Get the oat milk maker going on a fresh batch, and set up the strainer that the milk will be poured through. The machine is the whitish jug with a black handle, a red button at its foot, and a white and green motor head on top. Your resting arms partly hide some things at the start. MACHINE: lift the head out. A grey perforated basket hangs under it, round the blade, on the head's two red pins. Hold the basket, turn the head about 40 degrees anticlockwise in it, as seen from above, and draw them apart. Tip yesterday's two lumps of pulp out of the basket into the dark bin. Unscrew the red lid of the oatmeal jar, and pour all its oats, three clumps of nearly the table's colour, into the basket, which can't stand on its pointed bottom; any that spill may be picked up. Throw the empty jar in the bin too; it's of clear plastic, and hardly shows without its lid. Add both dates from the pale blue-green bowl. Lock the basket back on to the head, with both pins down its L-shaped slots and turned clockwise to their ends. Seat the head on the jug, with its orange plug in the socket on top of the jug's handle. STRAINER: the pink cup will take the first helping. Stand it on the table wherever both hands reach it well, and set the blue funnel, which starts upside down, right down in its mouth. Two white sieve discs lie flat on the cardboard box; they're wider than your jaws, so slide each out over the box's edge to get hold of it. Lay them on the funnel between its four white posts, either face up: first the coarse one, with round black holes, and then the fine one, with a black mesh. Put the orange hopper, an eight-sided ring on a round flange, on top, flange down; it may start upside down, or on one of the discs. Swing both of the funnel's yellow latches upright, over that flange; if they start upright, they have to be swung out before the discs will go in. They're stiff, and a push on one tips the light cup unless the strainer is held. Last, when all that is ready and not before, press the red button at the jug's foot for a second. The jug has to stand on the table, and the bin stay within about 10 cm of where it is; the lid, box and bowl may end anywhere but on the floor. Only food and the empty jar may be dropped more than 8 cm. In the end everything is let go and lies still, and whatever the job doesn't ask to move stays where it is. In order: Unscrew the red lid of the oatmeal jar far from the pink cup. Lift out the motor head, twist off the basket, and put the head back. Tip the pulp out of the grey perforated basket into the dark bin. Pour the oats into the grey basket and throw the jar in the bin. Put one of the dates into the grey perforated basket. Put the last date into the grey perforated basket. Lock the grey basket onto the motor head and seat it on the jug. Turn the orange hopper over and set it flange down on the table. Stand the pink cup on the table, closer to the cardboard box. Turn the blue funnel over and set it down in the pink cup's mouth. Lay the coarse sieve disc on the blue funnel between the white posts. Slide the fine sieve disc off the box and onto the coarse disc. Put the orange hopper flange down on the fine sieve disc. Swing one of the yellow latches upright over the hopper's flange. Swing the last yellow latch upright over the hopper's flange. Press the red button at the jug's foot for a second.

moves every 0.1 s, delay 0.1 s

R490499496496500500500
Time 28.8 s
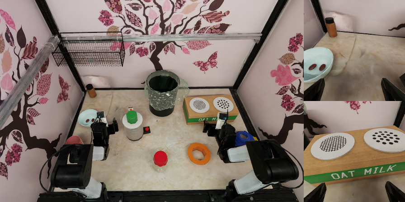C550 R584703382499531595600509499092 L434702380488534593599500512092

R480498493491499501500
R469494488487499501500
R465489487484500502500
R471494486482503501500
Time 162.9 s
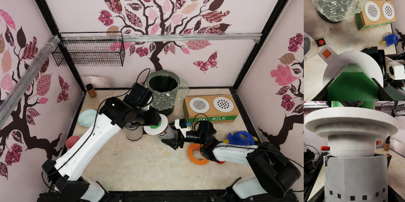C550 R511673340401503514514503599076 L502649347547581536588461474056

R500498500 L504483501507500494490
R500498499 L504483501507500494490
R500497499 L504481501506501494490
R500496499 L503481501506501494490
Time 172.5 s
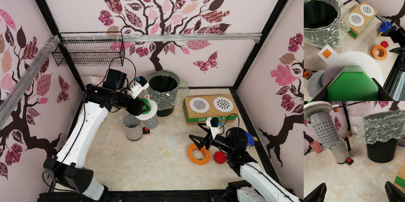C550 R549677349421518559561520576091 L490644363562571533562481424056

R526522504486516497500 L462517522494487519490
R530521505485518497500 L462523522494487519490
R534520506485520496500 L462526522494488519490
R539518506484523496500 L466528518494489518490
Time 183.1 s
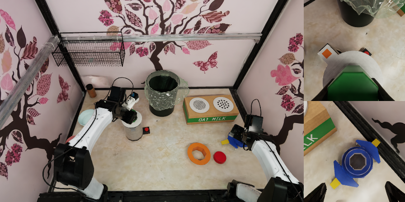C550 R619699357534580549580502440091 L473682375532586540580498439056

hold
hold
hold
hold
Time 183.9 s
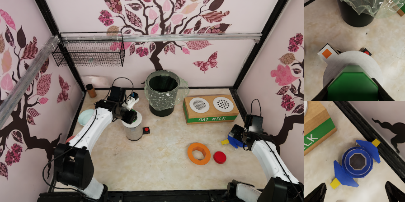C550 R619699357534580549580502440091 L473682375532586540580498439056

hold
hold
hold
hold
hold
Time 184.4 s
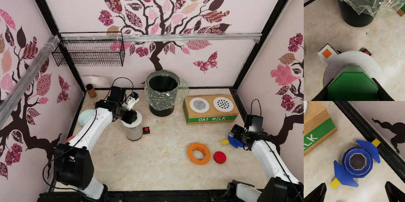C550 R619699357534580549580502440091 L473682375532586540580498439056

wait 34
L500502501
L500503501
L500506501
L500509501
L500510502
L500510502
L500508501
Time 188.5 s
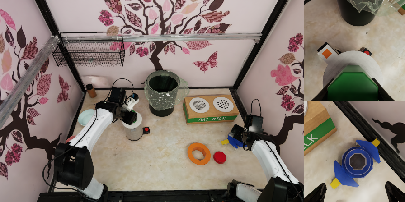C550 R619699357534580549580502440091 L473684375532586540580498439056

L500507501
L500506501
L500506501
L500506501
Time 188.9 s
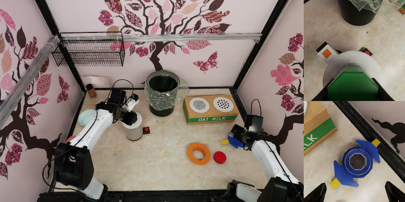C550 R619699357534580549580502440091 L473685375532586540580498439056

L500507501
L500507501
L500506501
L501507501
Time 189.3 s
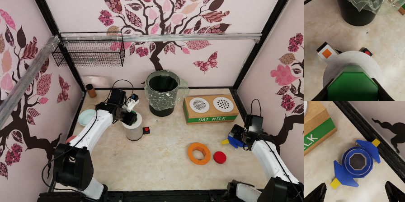C550 R619699357534580549580502440091 L473685375532585541580499439056

L501507501
L501507501
L500506501499500500533
L500506501499500500533
L500506501499500500529
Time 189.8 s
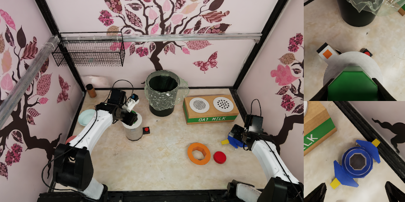C550 R619699357534580549580502440091 L473684375533584542579499439073

L498507497496500501500
L497509494495499502500
L497508494495499502500
L497505494496499502500
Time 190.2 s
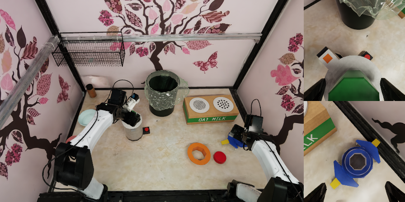C550 R619699357534580549580502440091 L474685376534584543579499439088

L497503495497499502500
L497502497
L496493497
L494485495
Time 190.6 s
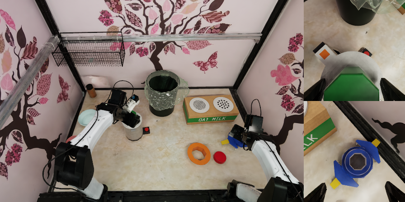C550 R619699357534580549580502440091 L473686374533586540579497439088

L494472492503501501500
L494460490505502500500
L498455487510505501500
L502454486513508502500
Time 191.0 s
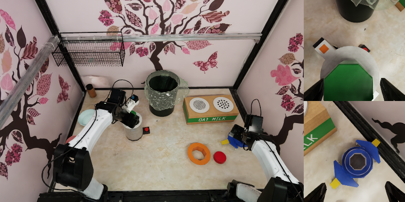C550 R619699357534580549580502440091 L472683372533587538579497438088

L510463486516512503500
L516471487518515504500
L524480488520518505500
L526486489522518505500
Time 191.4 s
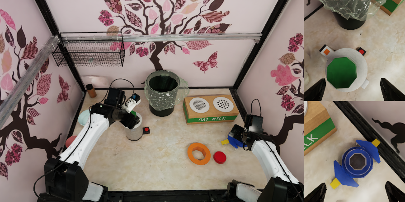C550 R619699357534580549580502440091 L475674366535582544571507430088

L528488492524519505500
L529488495526519504500
L530489496527519503500
L531490497528519503500
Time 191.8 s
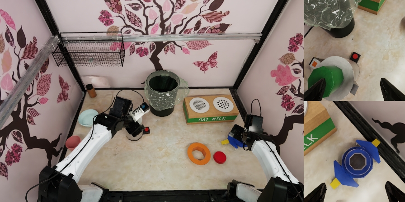C550 R619699357534580549580502440091 L484676360541577548555522419088

L532492496528519503500
L533492497528519502500
L534494496529519501500
L534495496529519501500
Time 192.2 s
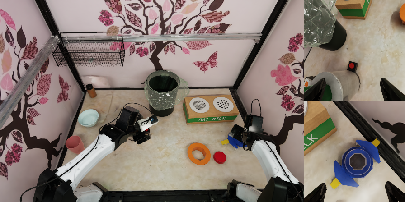C550 R619699357534580549580502440091 L493681355548570552535539415088

L535496494529519500500
L536494494529519500500
L536494493529519499500
L536495493529519499500
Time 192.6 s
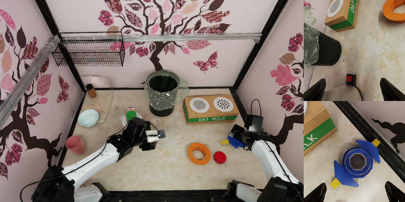C550 R619699357534580549580502440091 L503689349557563553514556419088

L536500491528519499500
L536503490528519499500
L536502488528519499500
L536499488528519498500
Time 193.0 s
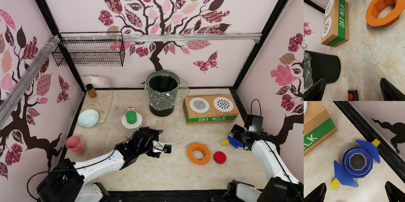C550 R619699357534580549580502440091 L512697343566555551494571430088

L536498486528519498500
L535498485528519497500
L534499483528519497500
L532499483526518496500
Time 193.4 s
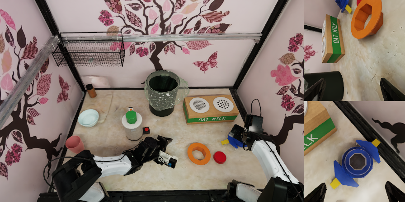C550 R619699357534580549580502440091 L521705337574549546477582448088

L525491489521514495500
L522488490519513494500
L520487490517512494500
L519493488515511495500
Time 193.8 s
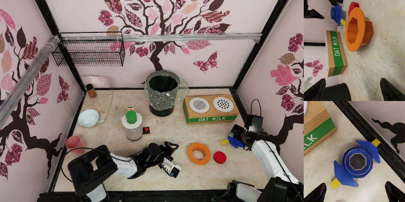C550 R619699357534580549580502440091 L527709333580543542470589466088

L516496487513510496500
L513493490511508496500
L510491492510507495500
L510491493508507495500
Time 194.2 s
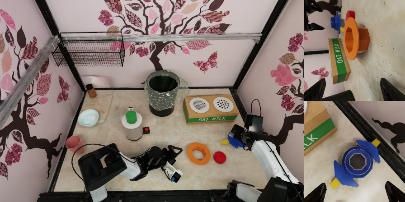C550 R619699357534580549580502440091 L531712330583540539467591477088

L509493493508507496500
L509494492507506497500
L510494491507506496500
L509493493506505496500
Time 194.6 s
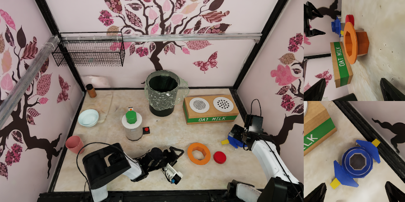C550 R619699357534580549580502440091 L533713329584538537465592484088

L506492496505504496500
L505489498504503496500
L505488498503503495500
L504489498502502495500
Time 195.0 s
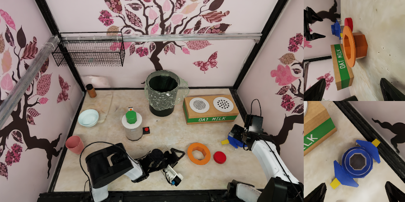C550 R619699357534580549580502440091 L533714328585538536465593487088

L504489498502502495500
L503491499502501496500
L502495499
L501498499
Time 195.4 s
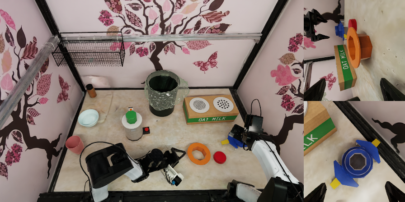C550 R619699357534580549580502440091 L534711328587534536468594489088

hold
L499502499
L499503499
L499503499
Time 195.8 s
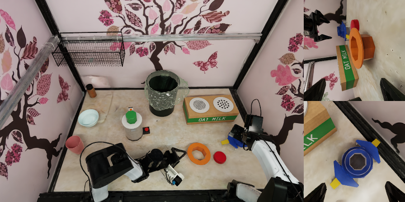C550 R619699357534580549580502440091 L535710328588532536469595490088

L499503500
hold
hold
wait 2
L501500500500500501460
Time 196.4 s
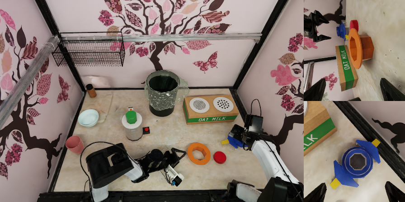C550 R619699357534580549580502440091 L535711328587533536469594489088

L503500500500500501460
L505500500500500501478
L508499499
L512499501
